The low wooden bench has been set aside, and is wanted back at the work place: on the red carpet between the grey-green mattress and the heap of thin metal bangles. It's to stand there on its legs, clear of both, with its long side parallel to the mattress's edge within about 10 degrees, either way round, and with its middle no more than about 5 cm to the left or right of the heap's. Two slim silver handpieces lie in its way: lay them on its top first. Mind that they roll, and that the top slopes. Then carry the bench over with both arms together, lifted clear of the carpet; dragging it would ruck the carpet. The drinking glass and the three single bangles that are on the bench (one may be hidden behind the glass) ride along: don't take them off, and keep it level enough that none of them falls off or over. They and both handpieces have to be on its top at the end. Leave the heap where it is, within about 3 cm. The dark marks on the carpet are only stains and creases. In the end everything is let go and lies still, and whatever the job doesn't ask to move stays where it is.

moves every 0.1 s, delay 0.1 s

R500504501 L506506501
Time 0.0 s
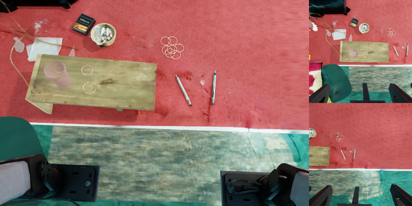C573 R575558305500587549600502497092 L428560311501589545600499498092

R500507502 L511511502499499500500
R501514503499500500493 L520520503498497500492
R501516505499500500493 L526523505499495500492
R501515506500501499495 L526523505501493500495
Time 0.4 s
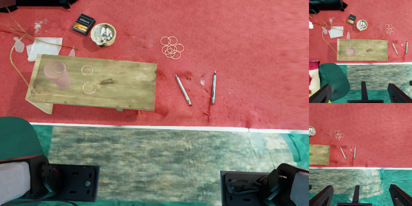C573 R575563306499589545600503496086 L434567311503592540600499497085

R502517507501501499495 L525522507502491500495
R502519508 L525521508503490500495
R501521509502501499500 L526522509503490500500
R501511508503501498500 L517514508503491500500
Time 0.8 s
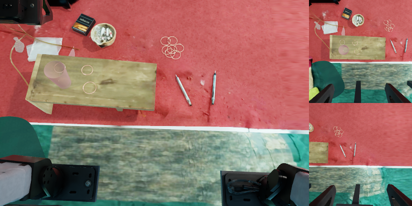C573 R575572307498591541600504496081 L445578312501593536600499500080

R501510508504501498500 L517515509503490500495
R501513509503501498500 L520518510502490500495
R501521508 L527528509500491500500
R500514508 L519523508500492500500
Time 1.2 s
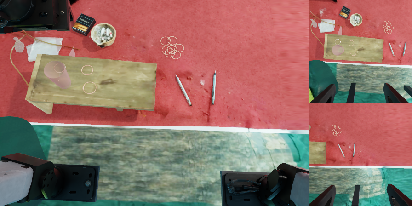C573 R576579308499592540600503496081 L452584313500593536600498505075

R501514509503501499492 L519523509500492500500
R501515510503501498492 L521522510501491500500
R501521510501501499500 L528529510500492500500
R500516508 L520524508500493500500
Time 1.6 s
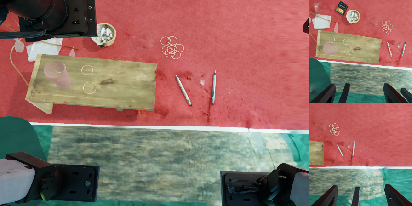C573 R576586310499592539600503495074 L460592315499594534600498509075

R501517510501501499500 L519523508500492500491
R501522511500501499500 L522523509500492500491
R500528511498501499500 L528529509499492501500
R500522510 L521525506499493501500
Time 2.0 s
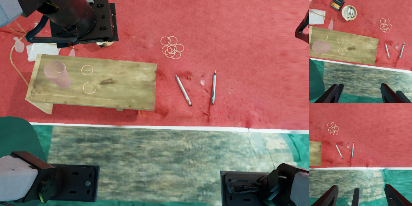C573 R576593311500593538600503495074 L468600317498595532599498513067

R501521510500501499493 L519525506499493501500
R501522510500502499493 L521525507500493501500
R501528510 L527531507499493501500
R501522509 L521524505499494501500
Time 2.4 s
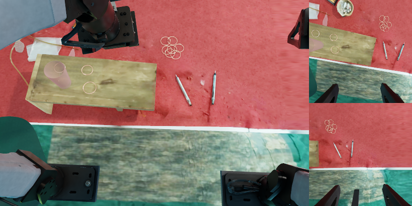C573 R576600313500593536600502494068 L476609318497596529598498517067

R501522510499501499495 L521522507500493501492
R501522511499501499495 L523522508501493500492
R501528511 L529527509500493501495
R500523507 L524518510501494500500
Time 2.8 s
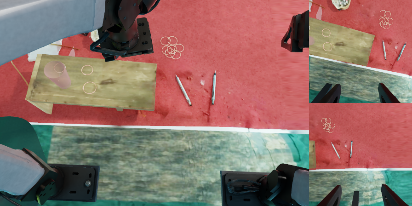C573 R577607315500594533600502494063 L483619318494597525598500521059

R500522508499501499500 L525515512502493499495
R500523510 L527515513502493499500
R500529510498501499500 L533522513501493500500
R500524506 L526519510501495500500
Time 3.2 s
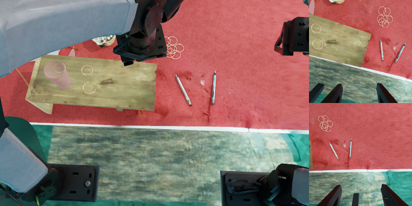C573 R577615317500595531600502493063 L491626320494597523597500526054

R501523508499501499492 L525519509500494500500
R501523509499501499492 L526519509500494500500
R500530509 L533524510499494500500
R499524506498501500500 L525520506499495501500
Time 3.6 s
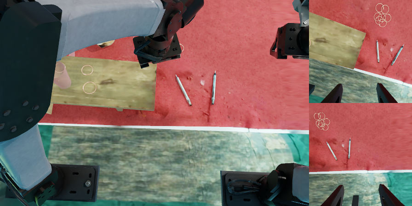C573 R578622319500596529600502493056 L499634323494597522596500530054

R499524506498501499500 L524521505499495500491
R500524508499501499500 L526522506499494500491
R500530508498501499500 L532527506498494500500
R500525504 L525523502498495501500
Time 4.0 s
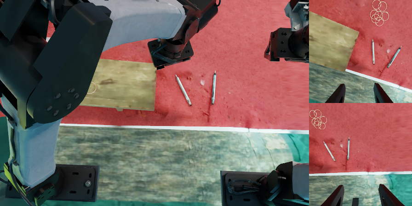C573 R578631320500596527600502492056 L509643325493598520594499534046

R500524505498501499492 L524523501497495500500
R500525507498501499492 L525524502497495500500
R499530508497501499500 L531529504496494500500
R499524505 L521525498496496502500
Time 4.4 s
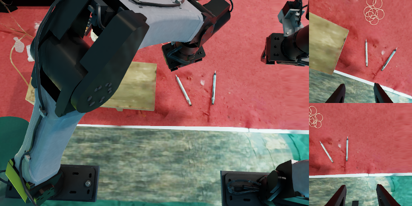C573 R578638322500597524600502492048 L517650328495598521593497537046

R500523507498501499500 L514529493495496503500
R501524509 L508533491494496504500
R500530509498502499500 L510539494494496503500
R500531509498502499494 L505546492495497503500
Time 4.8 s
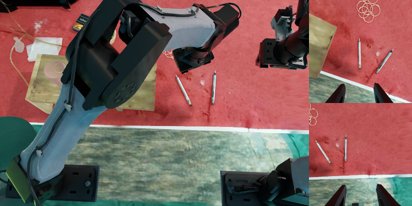C573 R578648322500598520600501491047 L522661329495598518592498540046

R500528511498501499494 L501548491496498503500
R501526514 L501548493497499502500
R502517514500501499500 L503535496
R501513514 L505531498
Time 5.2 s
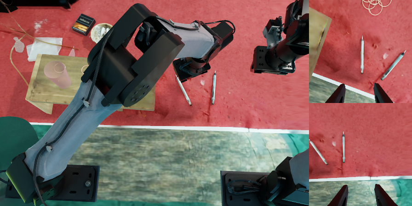C573 R578656323500599517600502491043 L521675327492599515591502541046

R501510513 L506526499
R501511512 L506526500
R500511509499501499500 L503527497
R500509508 L502524496
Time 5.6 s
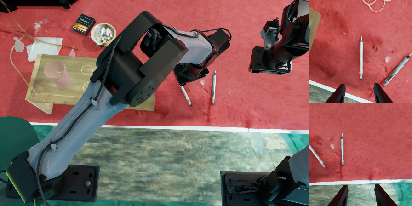C573 R578659325500598517600502490043 L522681328493599516591500541046

R500507508 L502519497
R500506507 L503515497
R500506506 L503513497
R500506506 L502514496
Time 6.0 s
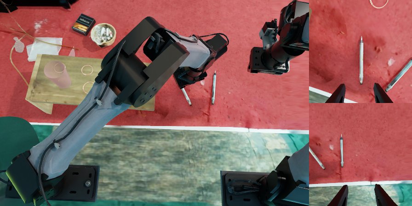C573 R578661326500599517600501490043 L522685328493598516591500541046

R500505506 L501515496
R500506506 L500516495
R500505506 L500513495
R500503505 L500510495
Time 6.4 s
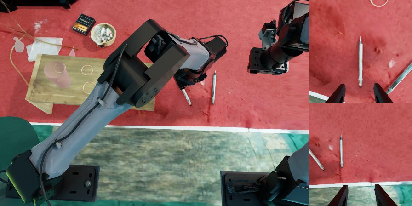C573 R578662326500599517599501490043 L522688328493598516591500541046

R499502505 L501507495
R499502505 L501506496
R499502505 L501506495
R500502504 L500506495
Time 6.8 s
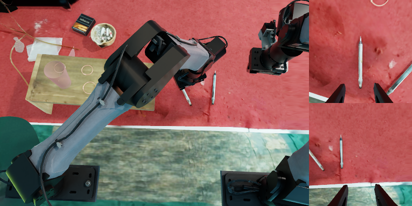C573 R578662326500598517599501490043 L522688328494598516591499541046

R500502504 L500507495
R500502504 L500507494
R500502504 L500507494
R500502504 L499507494
R500502504 L499507494
R500502504 L499507494
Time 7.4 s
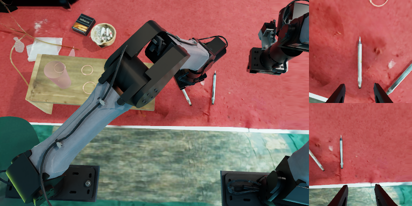C573 R579662326501598517599501490043 L523688328494598516591499541046

R499502503 L499507494
L499507494
L498506494
L498503494
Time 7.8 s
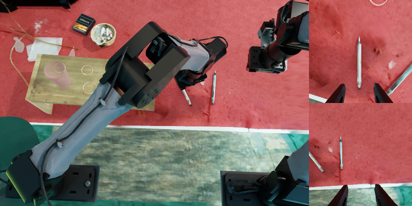C573 R578663327501598518599501490043 L523690328494598516591499541046

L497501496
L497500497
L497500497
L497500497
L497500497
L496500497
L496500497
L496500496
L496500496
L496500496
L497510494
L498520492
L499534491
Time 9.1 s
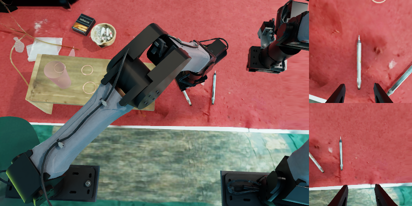C573 R578663328501598518599500490043 L523693327493599515591500541046

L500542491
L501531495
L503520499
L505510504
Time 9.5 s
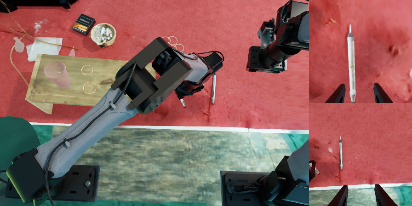C573 R578663328501598518599500490043 L521704323490599512591504541046

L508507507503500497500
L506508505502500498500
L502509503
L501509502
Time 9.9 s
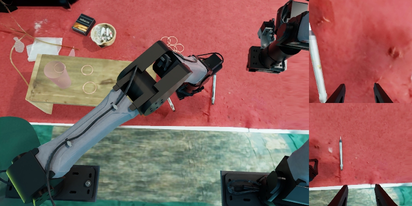C573 R578663328501598518599500490043 L523707324492599514591502541046

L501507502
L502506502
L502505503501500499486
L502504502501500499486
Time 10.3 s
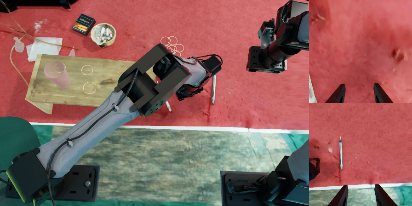C573 R578663328501598518599500490043 L523709324492599514591502541039

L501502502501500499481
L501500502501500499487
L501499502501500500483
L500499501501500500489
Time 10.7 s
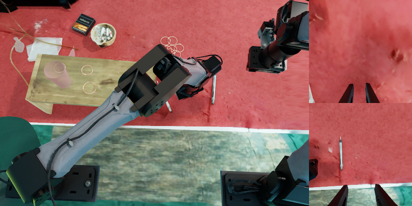C573 R578663328501598518599500490043 L523709324492599514591501541014

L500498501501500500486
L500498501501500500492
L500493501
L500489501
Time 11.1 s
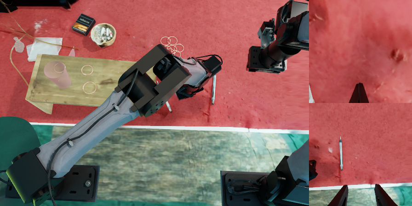C573 R578663328501598518599500490043 L523709324492599514591502541000

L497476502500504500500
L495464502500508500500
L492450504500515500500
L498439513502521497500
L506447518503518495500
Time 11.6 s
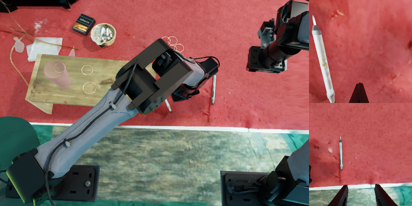C573 R578663328501598518599500490043 L518702320488599511594508532000

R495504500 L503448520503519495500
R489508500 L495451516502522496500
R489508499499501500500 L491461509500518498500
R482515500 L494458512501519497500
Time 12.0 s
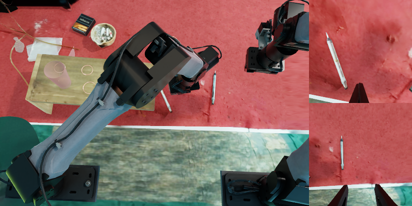C573 R575664327501599516600501491043 L516691322492599512599506515000

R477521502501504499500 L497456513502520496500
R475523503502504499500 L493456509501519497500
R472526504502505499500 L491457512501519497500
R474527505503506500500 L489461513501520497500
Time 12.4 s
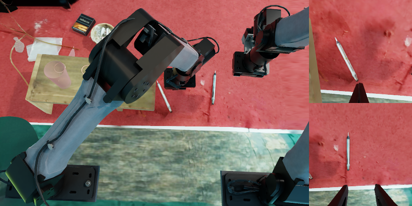C573 R567671327501599514600500491043 L514683323495599512600505499000

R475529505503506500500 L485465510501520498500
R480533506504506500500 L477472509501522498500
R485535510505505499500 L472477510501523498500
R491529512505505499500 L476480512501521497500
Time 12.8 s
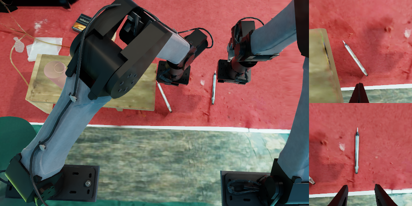C573 R558683325501599512599500488043 L507678323496599509598506481000

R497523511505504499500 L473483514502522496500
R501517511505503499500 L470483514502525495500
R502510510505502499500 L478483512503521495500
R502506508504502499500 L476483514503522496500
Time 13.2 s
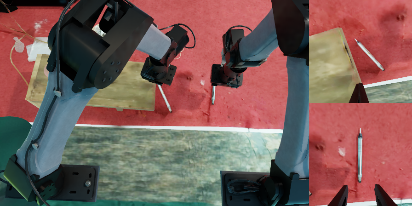C573 R557690326502599513599500486043 L495678324497600506593505465000

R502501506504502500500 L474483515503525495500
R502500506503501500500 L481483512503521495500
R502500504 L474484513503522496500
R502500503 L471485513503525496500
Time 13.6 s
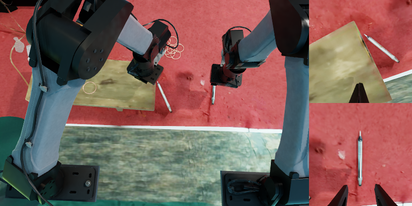C573 R557690327502599515599500485043 L486678326499600505586504449000

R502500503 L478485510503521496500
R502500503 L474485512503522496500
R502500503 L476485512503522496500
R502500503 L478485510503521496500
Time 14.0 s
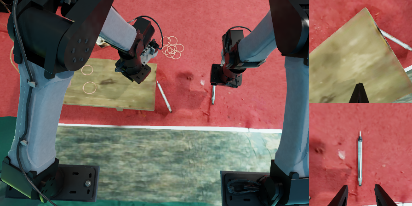C573 R557690327502599515599500485043 L476678327501600503574502433000

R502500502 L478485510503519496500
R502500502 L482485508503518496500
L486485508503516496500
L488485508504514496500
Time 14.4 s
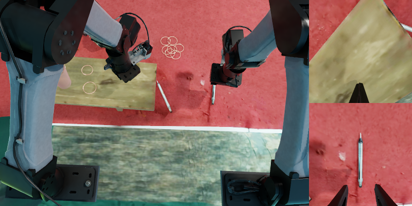C573 R557690328502599516599500485043 L470678328501600502564501423000

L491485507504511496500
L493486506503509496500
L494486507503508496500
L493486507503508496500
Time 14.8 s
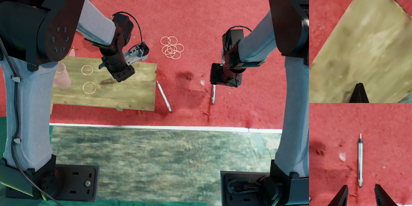C573 R557690328502599516599500485043 L467678328502600502559500419000

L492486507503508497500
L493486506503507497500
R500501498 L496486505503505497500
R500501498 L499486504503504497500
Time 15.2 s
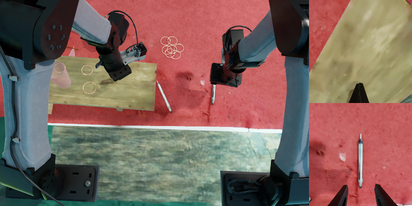C573 R557690328502599517599500485043 L465678329502600502555500416000

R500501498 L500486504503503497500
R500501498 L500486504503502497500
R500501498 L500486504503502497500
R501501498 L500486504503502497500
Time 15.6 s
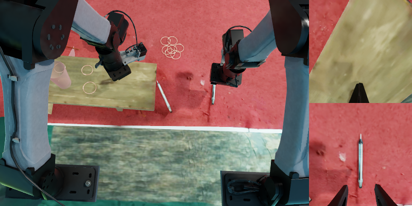C573 R557690328502599516599500485043 L465678329502600502554500416000

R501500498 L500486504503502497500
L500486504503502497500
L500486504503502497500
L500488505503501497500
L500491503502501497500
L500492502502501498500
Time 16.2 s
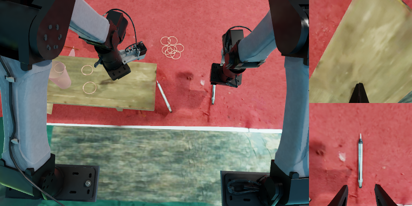C573 R557690328502599516599500485043 L465676329503600502553500415000

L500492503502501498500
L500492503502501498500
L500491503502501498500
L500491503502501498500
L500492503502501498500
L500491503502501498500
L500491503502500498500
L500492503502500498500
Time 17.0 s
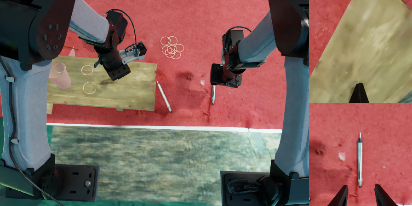C573 R557691327502599516599500485043 L465676329503600502553500415000

L500492503502500498500
L500491503502500498500
L500492503502500498500
L500491503502500498500
L500492503502500498500
L504490502503498497500
L508489502505496497500
L518486500508490497500
L528483500511484497500
L537481500514480496500
L539480502516476497500
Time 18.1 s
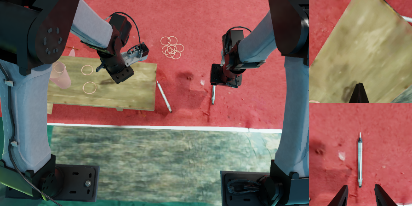C573 R557691327502599516599500485043 L472674326505600507560503420000

L536480504518473497514
L535480507519471497506
L534481506519471497506
L534482505519470496500
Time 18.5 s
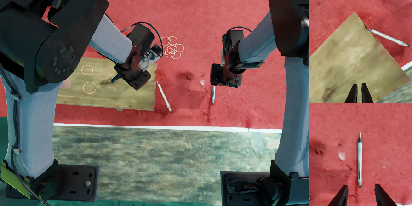C573 R557691327502599516599500485043 L484671323502598520575511435005

L532486502519469496512
L531488500520469496510
L530491498520469496513
L529494497520469496509
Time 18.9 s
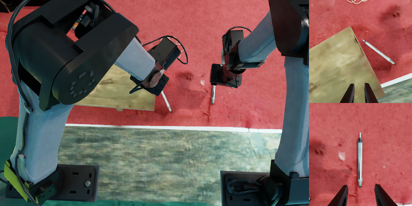C573 R557691327502599516599500485043 L497669318497594535589518459024

L528497497519468497513
L528500498519468497509
L526502497518468498509
L519503493517469500505
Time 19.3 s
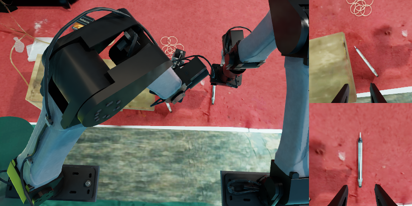C573 R557691327502599516599500485043 L509669316493588547597517482036

L508511494517469501500
L499517495516469502500
L487526500516469503500
L481531503516470503500
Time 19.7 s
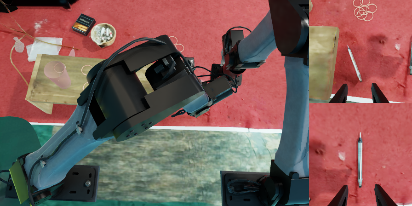C573 R557691327502599516599500485043 L516674313483582554598514510039

L477533504516473503500
L477533504515476503500
L478531504513483504500
L480528505510488504500
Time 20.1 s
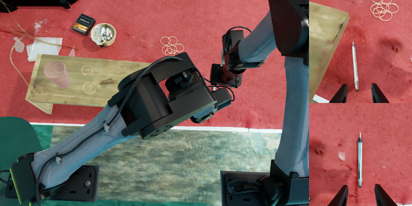C573 R557691327502599516599500485043 L512687314470577556593511534039

L482520504508493505500
L484517505506496505500
L487513506506497505500
L488512507505498504500
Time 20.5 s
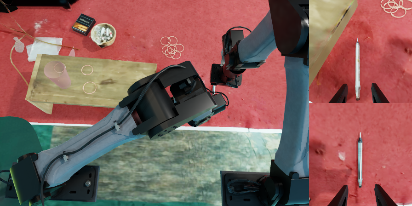C573 R557691327502599516599500485043 L509694313467576556592511539039

L489511507505499503500
L489510507505499503500
L490508508505499503500
L490508508505499504500
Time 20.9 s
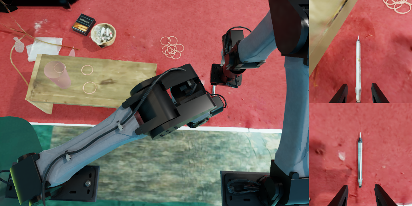C573 R557691327502599516599500485043 L508698313466575556591512539039

L490508509505499503500
L491508509505499503500
L490505508505499503500
L491503508505499504500
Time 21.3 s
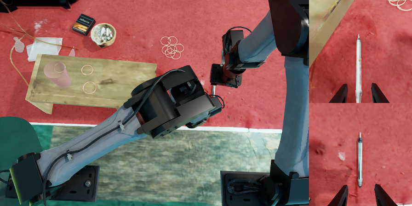C573 R557691327502599516599500485043 L508700313466575556591511539039

L492501508505499503500
L492500508505500504500
L491500507505500504500
L490500507505499504500
